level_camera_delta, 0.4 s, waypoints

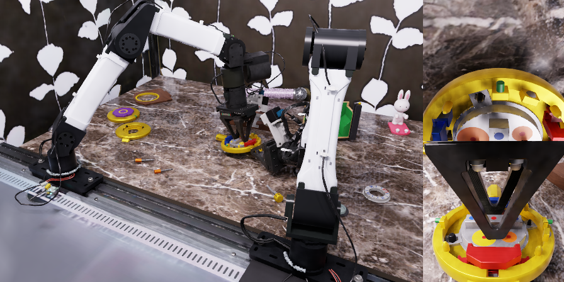R 121 491 848, -62 30 72, 76 0 65, 35. L 75 480 904, 14 98 -13, 66 -19 -73, 29. Camera 527, -1 48 88, 100 1 0

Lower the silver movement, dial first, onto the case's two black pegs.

R500500500500500500485 L499498499500501501501
